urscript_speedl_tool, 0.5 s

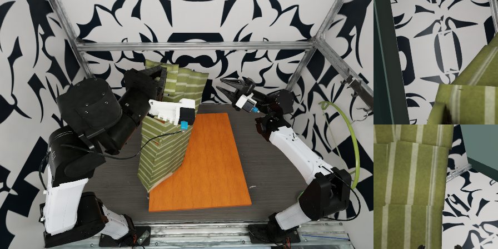R 118 395 480, -92 -34 20, 39 -86 33, 24. L -52 254 351, 42 -8 90, -18 97 17, 11. Camera 897, 1 78 62, 100 -1 0

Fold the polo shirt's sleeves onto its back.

speedl(in_tool([-0.018, -0.002, 0.026, 0.00, 0.02, 0.02]), a=5) # right
rq_move(190) # right
speedl(in_tool([0.000, 0.000, 0.000, 0.00, 0.00, 0.00]), a=5) # left
rq_move(255) # left
